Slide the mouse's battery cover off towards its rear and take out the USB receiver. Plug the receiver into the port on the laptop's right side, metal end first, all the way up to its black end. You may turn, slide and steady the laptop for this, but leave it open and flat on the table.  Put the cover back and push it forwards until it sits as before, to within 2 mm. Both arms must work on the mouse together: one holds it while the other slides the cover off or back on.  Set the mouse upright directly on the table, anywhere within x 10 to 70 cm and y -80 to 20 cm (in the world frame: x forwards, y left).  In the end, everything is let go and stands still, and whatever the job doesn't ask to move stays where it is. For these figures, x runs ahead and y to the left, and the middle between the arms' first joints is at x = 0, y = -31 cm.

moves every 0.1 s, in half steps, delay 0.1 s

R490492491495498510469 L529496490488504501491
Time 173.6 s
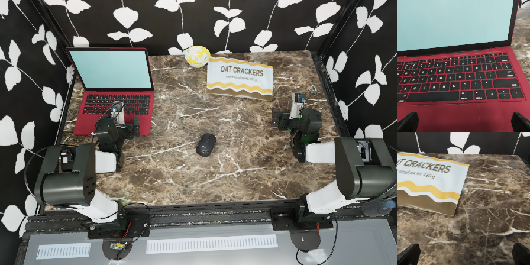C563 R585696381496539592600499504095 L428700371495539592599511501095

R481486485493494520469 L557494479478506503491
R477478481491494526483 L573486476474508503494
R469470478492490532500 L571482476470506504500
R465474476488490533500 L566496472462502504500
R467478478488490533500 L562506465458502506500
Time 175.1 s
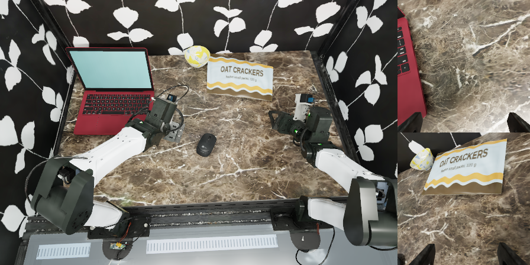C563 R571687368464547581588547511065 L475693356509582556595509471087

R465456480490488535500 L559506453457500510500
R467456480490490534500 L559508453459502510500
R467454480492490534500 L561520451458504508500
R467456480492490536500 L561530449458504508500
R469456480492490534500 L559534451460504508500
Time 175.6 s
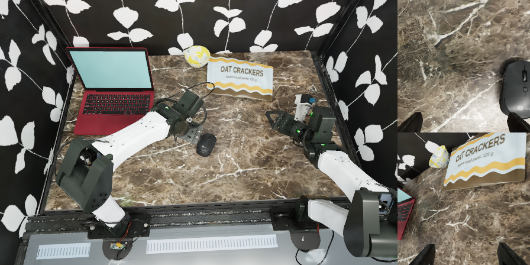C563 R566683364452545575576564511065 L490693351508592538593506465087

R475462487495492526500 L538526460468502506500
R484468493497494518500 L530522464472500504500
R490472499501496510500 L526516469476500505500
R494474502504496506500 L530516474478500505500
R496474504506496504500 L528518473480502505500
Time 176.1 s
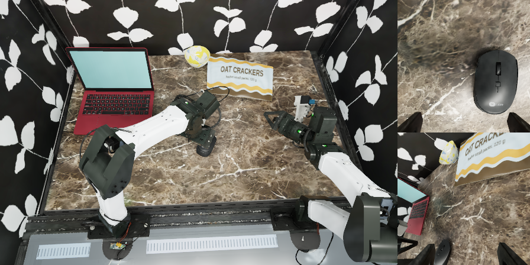C563 R563681362445543572568573509065 L500699346507598521592502460087

R496474504506496504500 L519516475482500505500
R498476504506498502500 L513512477484500503500
R498484502 L513510481486500503500
R500492500 L513508481488500503500
L515510483488500503500
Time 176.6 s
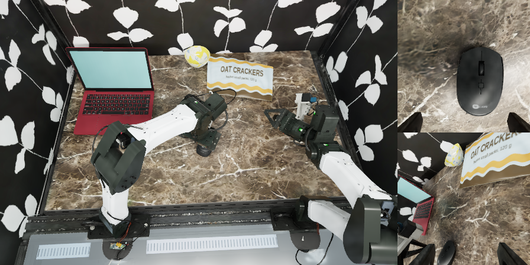C563 R562677362443540572567573512065 L504701344506599514591500459087

L513510483488500505500
L507508484490500505500
L503504486492498504500
L497502488492498504500
L497502490494498504500
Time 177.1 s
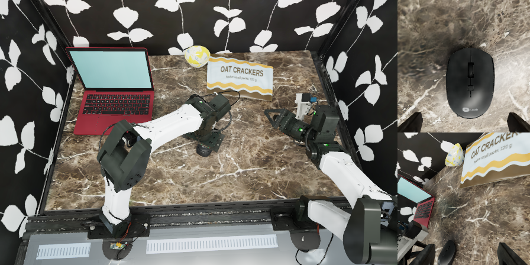C563 R562677362443540572567574512065 L506702343506599512591499458087

L497500490494498504500
L496502492494498504500
L498502492496498504500
L498504494
L498502496
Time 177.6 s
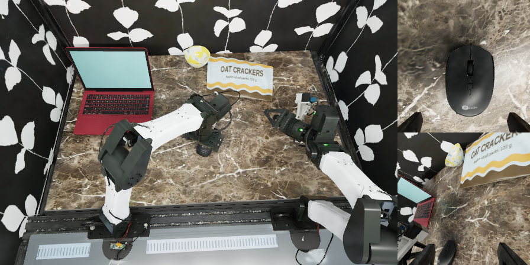C563 R562677362443540572567574512065 L506702342505599510591499459087

hold
hold
hold
L508516508500502500500
L513530513
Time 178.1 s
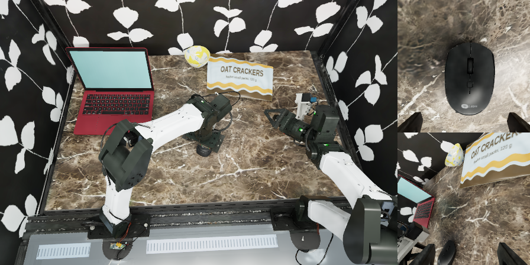C563 R562677362443540572567574512065 L506702342504600509591500459087

L515536515
L513536513
L511526513
L511520511504504494500
L508520508504504496500
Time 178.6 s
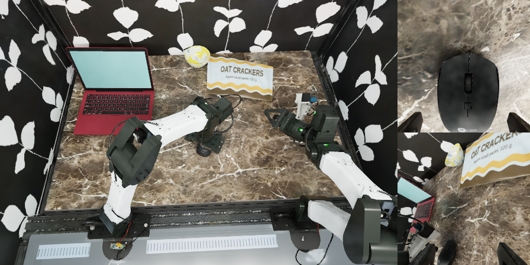C563 R562677362443540572567574512065 L508708344503600508591500459087

L504522504
L498528498
L496532496
L494530496
L496524496
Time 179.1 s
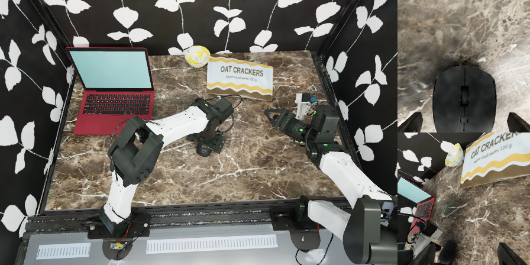C563 R562677362443540572567574512065 L509710344505599509591499459087

L496520496
L494516496498504502491
L494516496498504502491
L494516494498504502482
L494514494498504502482
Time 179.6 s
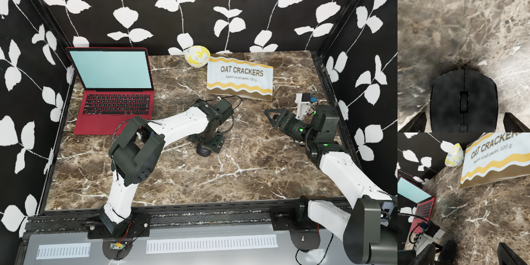C563 R562677362443540572567574512065 L509712345505599509591499459075

L494510496498502502482
L496506498500502500482
L498504498500502500482
L498504498500502500491
L498504498500500500491
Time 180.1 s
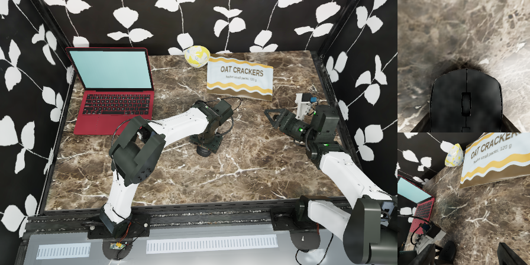C563 R563677362443540572567574512065 L508713344504600509591500458061

L498504498500500500491
L498504498
L498504498
L498504498
L498504498
L498504498
L498504500
L498504498
R492494494496498508500 L498474498498500498490
R485486487493496516500 L498444498498500496490
R481484485493494520500 L498434500
R473476480491492526500 L502416500499496482490
R467474476488490531500 L508404502500494470490
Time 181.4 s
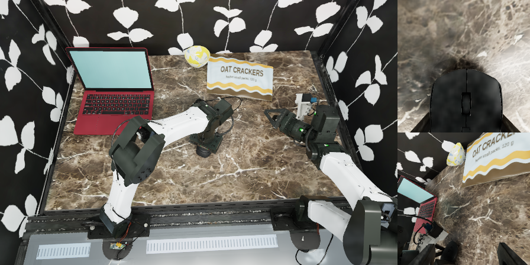C563 R562676361441539571564576511065 L508711343504600506590499457061

R464472472486488535500 L506400502498490456490
R462470468486488537500 L506404502497488450490
R460470466486486539500 L506416496493488446490
R458472466486486539500 L516422497491488441490
R456478461484484539500 L522424497493488438490
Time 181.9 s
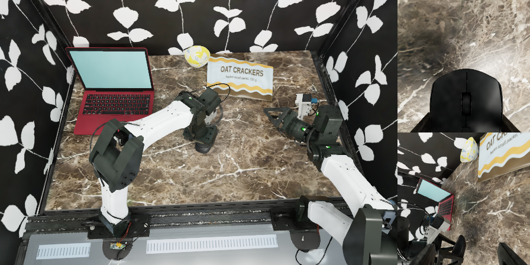C563 R558670358433532567549587508065 L507700342525597502591477464061

R456482459482484539500 L526418499494488436490
R456482459482484539500 L528412502496486434490
R456480461484484539500 L530408506496486432490
R458478462484484539500 L528408504496486432490
R460476462484484539500 L528406506496488432490
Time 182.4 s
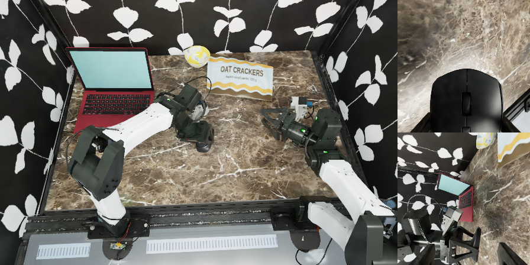C563 R551666353423520560527596502065 L508692340557582498580444477061

R460474462484484537500 L528402506496488432490
R456474461484482535500 L528400506498488430490
R448480461482474527500 L526396505498488430490
R440484459481468521500 L524394505498488430490
R434492458479462515500 L524388509500490428490
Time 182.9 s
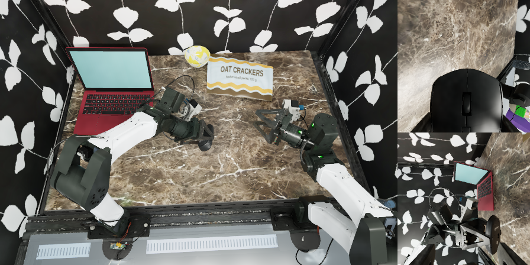C563 R544662348415511552511599497065 L509686339579562499562422490061

R430490460479458509500 L522386509502490428490
R430484462484456507500 L520384507502490428490
R430484460484456507500 L518380507504490428490
R434492458480458505500 L516378509506492432490
R442496461480462503500 L511378511510492436490
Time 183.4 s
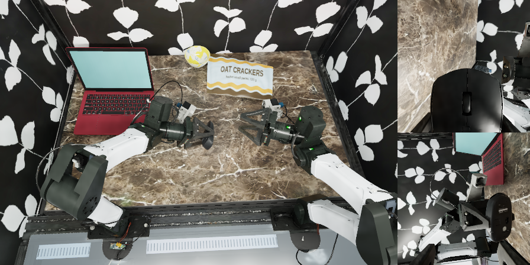C563 R531660343405511529508599489064 L511679339594533505533406504061

R452496465482466503500 L509380511513494443490
R467500474486476503500 L506398508514498457490
R473502474486478501500 L504412506514498465490
R475500477488480501500 L502426504512498469490
R473496476490480501500 L500438500510498472490
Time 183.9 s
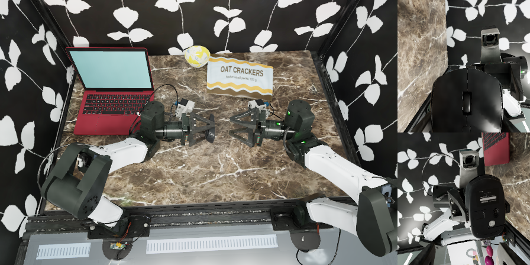C563 R523659339402512513509598483064 L513669340599510511509401506061

R475500477490482501500 L500444500507498474490
R477502477488482501500 L500442502509498474490
R477502479488482501500 L498442502509496474490
R477500481490484501500 L498444502509496476490
R483500483492486502500 L496448502511496481490
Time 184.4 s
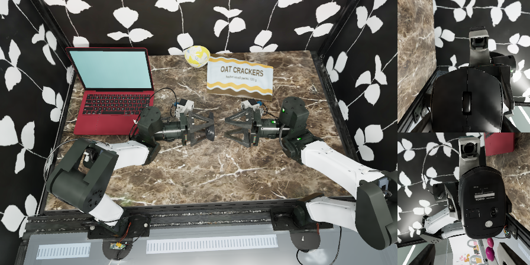C563 R520659337401511505510598481064 L513666340599500512499400509061

R489500485492490502500 L498452504513496485490
R493500488494492502500 L498458504513496489490
R493500488494492502500 L498464504511496491490
R493500488496492502500 L498468502511498491490
R493500488496492502500 L498470502510498493490
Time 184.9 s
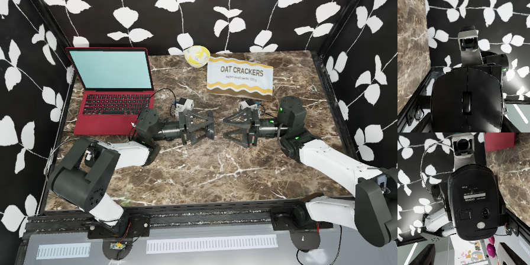C563 R519659337401511502511597479064 L512663340599495513494400507061

R495498490498494500500 L500476502508498494490
R496498494 L500484502
L500488502
L500490500
L500492500
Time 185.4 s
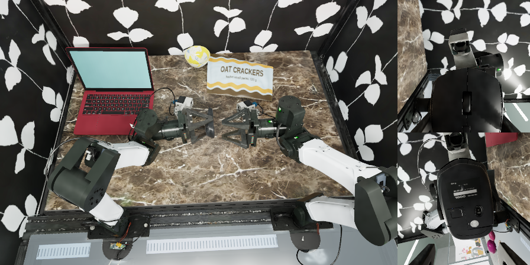C563 R518658335401511499511597479064 L512661341599492514492400504061

L500492500
L500492498
L500492500
L500496500
hold
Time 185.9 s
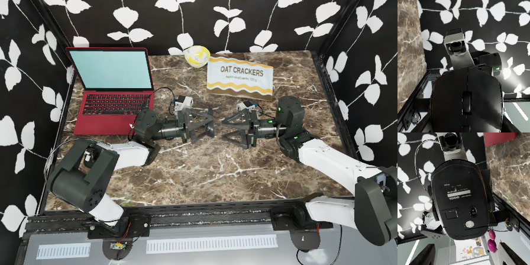C563 R518659335401511499511597478064 L512660340599492514491400504061

hold
hold
R492500500
R486500497
R482500499502500500500
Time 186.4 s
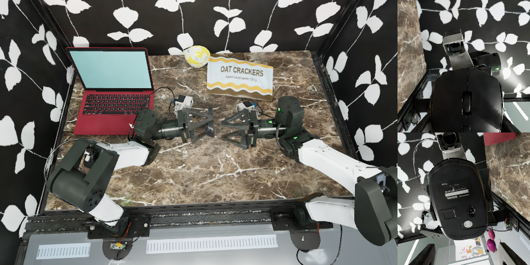C563 R517659334401511498512597478064 L512660340599492514491400503061

R488500505
R487502509
R485502509502504502500
R482500507
R483500509502502502500
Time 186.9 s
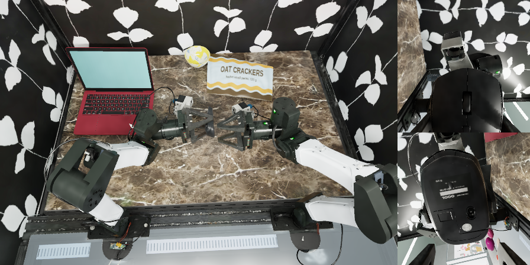C563 R514660333401512496512597480064 L512660340599492514491400503061

R489498509
R495498512
R497498510
R497498510
R497498510
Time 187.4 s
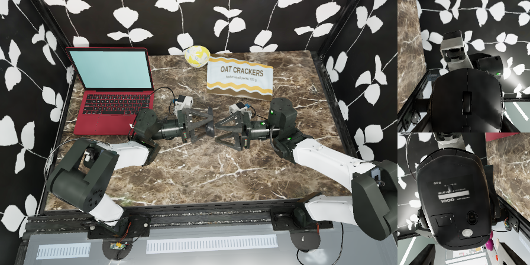C563 R512660333401511496512597481064 L512660340599492514491400503061

R497498510
R500498508
R500498504
hold
hold
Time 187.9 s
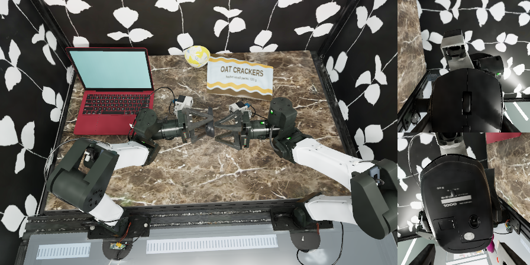C563 R512659334401511497511597480064 L512660340599492514491400503061

hold
hold
R498502500
R494502500
R494502500
R496500502
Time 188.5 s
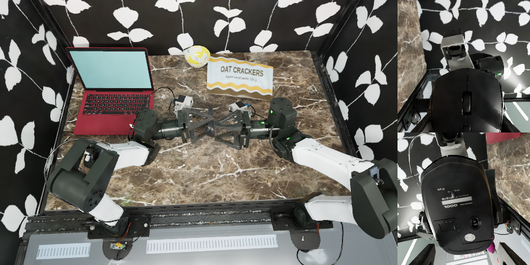C563 R512660334401511497511597480064 L512660340599492514491400503061

R498498502
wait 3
R498500500500498500495
R500500500500500500495
R500500500500500500492
R500500498500500500495
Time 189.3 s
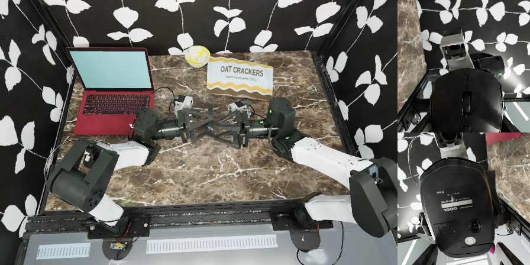C563 R511659335401511497511597480059 L512660340599492514491400503061

hold
hold
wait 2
R500502498500500500495
R500502498500500500495
R500502498500498500491
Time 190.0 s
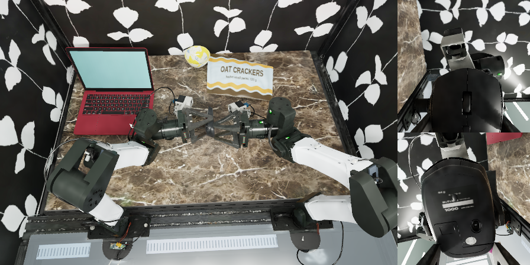C563 R511659335401511498511597480054 L512660340599492513491400503061

R500502498500498500495
R500502498500498500495
R500502498498498500495
R500502498498498500506
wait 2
R501502488 L502502506
R501502480 L501502512
R502502470 L501502516
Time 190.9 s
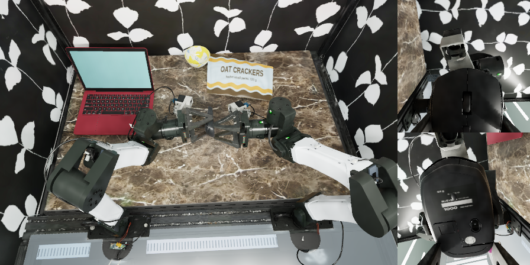C563 R511659335401511498511597480053 L512660341599492513491400503061

R504502460 L501500518
R507500452 L499498516
R511500451 L497498516498494500490
R512502467 L497498512498494500490
R517506481 L498498506
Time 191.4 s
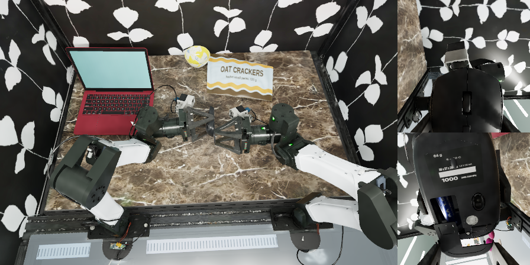C563 R512658329401510497510598481053 L513660341599492510492400503061

R521508489 L498498502
R525510491 L498496498
R525508491 L496496494
R526510493 L494496492
R526510493 L497496488
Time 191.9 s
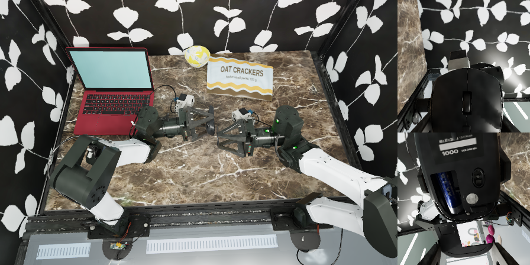C563 R515658326401510495510598480053 L513660342599492512492400504061

R522510495 L495496488
R516510497 L495496488
R510510499 L495494490
R510510499 L495494490
R510510501 L495494490
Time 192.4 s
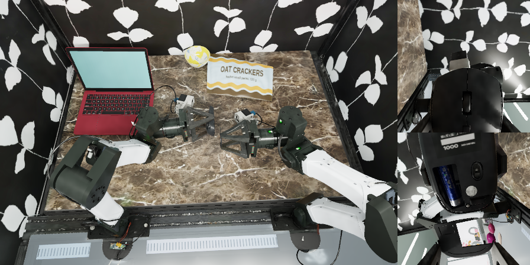C563 R517658325401510495511597479053 L513661342599493513492400505061

R508508500 L497494490
R504504500 L498496494
hold
hold
hold
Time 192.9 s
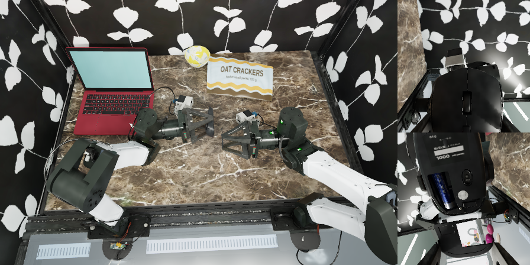C563 R518659325401511496511597480053 L512660340599492513492400504061

hold
R524498503500514500500 L504504504516500501490
R546496507500526502500 L510506509534500504490
R564496510498534502500 L513510511548500505490
R565496516496538502500 L517514515554500505490
R541502516492528500500 L519510517558500505490
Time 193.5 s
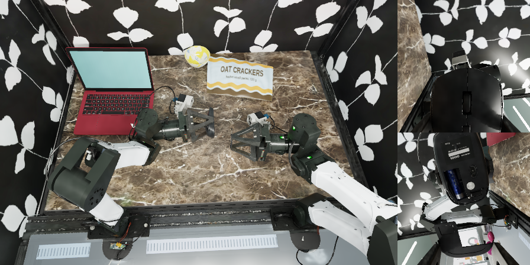C563 R525657325401509508507598483053 L513661341599493513494401491061

R519508513488516499500 L519504517562500503490
R503510510488508499500 L519502517564500504490
R500510508488506499500 L519504517566500504490
R500508508490504499500 L519506517564500506490
R500504508492504500500 L519506515564502506490
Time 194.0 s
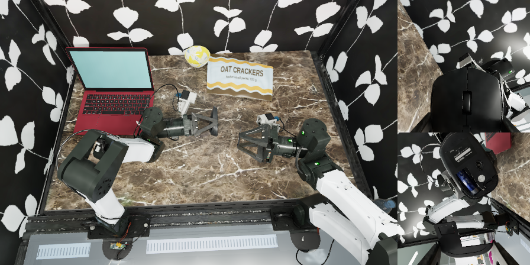C563 R530658326402508516505598481053 L516664343599492511498409458061

R500502508494504500500 L519510515564502506490
R498500504 L519518515562502507490
L519536515562502509490
L519546513562504509490
L521560513562504509490
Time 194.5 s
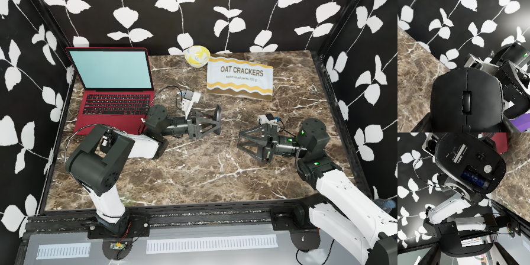C563 R530658327402509518505597477053 L518667346599493510502430428061

L521566513562506509490
L521564511564506510490
L519560511566506510490
L519560511566506510490
L519564511566506510490
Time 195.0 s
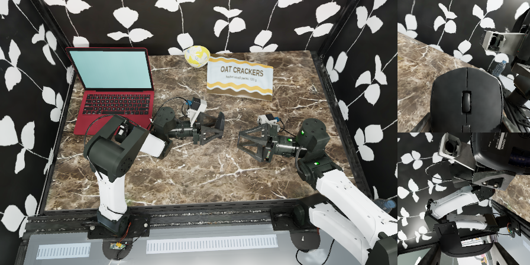C563 R530658327402509518505597477053 L521681348600499507506458409061

L520568509561506511490
L520568509557506511490
L518562509543506512490
L516562509529504516490
L512562507515504519490
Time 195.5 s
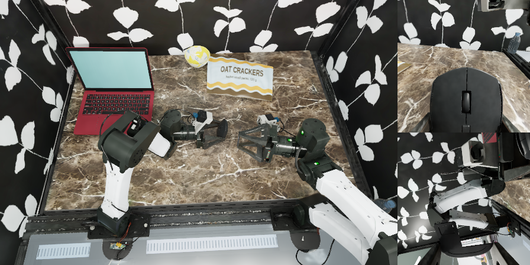C563 R530658327402509518505597477053 L524692350600504505505491401061

L510566505507502520490
L508556502499502516490
L506554500495502516490
L506550500495502518490
L508542502495502518490
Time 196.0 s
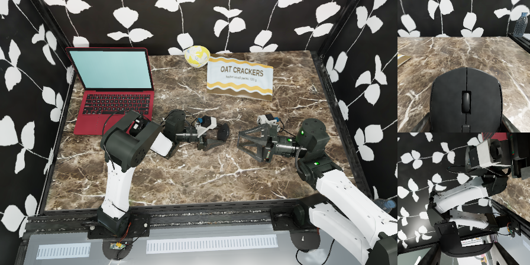C563 R530658327402509518505597477053 L525699350599513505506498400061

L508536502493502516490
L510526503493502522490
L510518503494502528490
L512514501494502536490
L510516499492502542490
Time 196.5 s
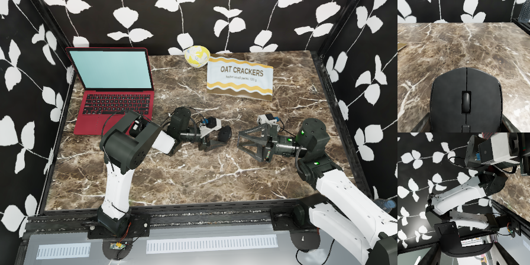C563 R530658327402509518505597477053 L527703351597525505506499400061

L510518497492502544490
L508520496491502546490
L504522492489500545490
L500520492490500543490
L496516492490500534490
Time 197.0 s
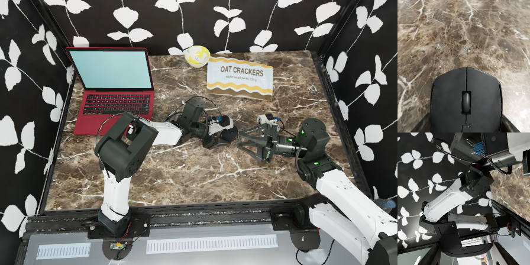C563 R530658327402509518505597477053 L531705351586550505505500400061

L492514492491500524490
L490512491491500516490
L490510491491500510490
L492508492490500507490
L492508492490500505490
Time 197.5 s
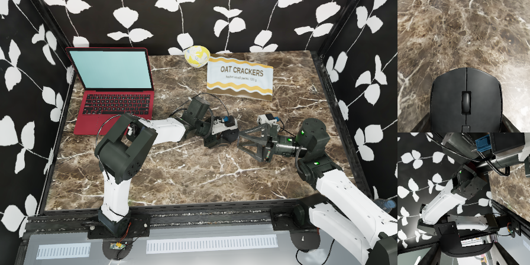C563 R530658327402509518505597477053 L530706351582557505505500400061

L494508492492500506490
L494508494494500504490
L496508494494500502490
L496506496
L496506496
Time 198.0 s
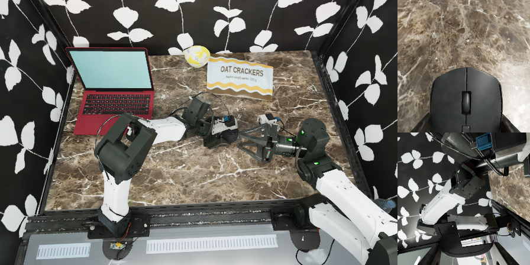C563 R530658327402509518505597477053 L530706351581558503505498400061

L498506496
L498506494
L498506494
L498506496
L498506494
L500506496
L500506496
L498506496
L498506498
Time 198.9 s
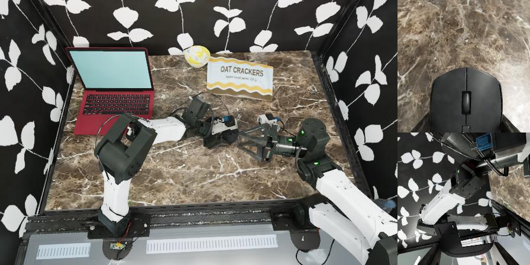C563 R530658327402509518505597477053 L530706350581558502505497400061

L498506498
L500506498
L500506498
L500504498
L498504500
L498504500
L498504500
L486496497
L472488496
L456476494496500500490
L444464495
L452450497488496493490
L468438498483494487490
L486424499475490477490
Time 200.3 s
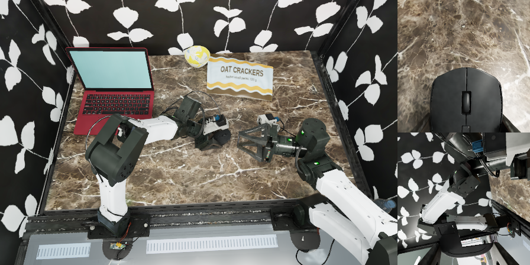C563 R530658327402509518505597478053 L521706348580560498508487401061

L498410500472488470490
L504400500470486464490
L506396502470486462490
L506396502468486462490
L508394506470486462490
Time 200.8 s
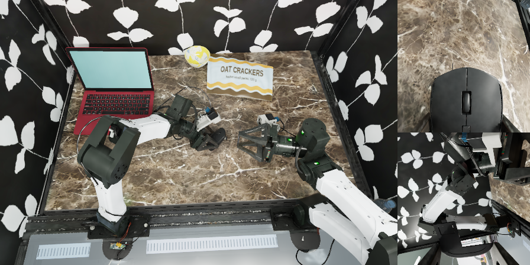C563 R530658327402509518505597478053 L517700344585552492517458411061

L506392508470486460490
L506390506472486460490
L504390506472484460490
L504388508474484460490
L503386510474484460490
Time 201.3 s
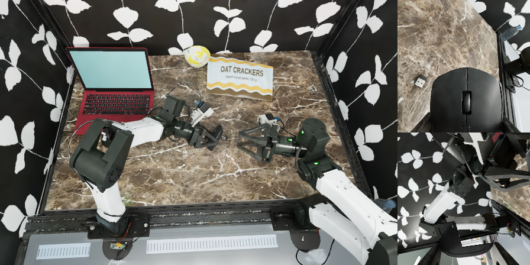C563 R530658327402509518505597478053 L516692342593536490521427435061

L503384512476484461490
L501384512476484461490
L499382510478484461490
L497380510478484461490
L497378510480484461490
